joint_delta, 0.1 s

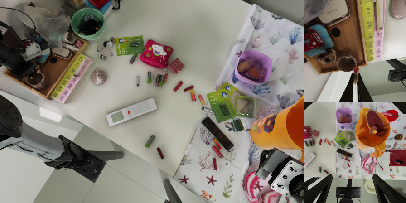R joints -13 77 98 -84 -7 -12, 277 -275 303, 45 1 -89, 1 -100 -1, 92. L joints 57 104 84 -72 2 69, 185 502 110, 1 -4 -100, -21 -98 4, 9. Camera 155 -8 758, 22 13 -97, 49 -87 0

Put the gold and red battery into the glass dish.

R500500500500500500501 L531550507558490555491
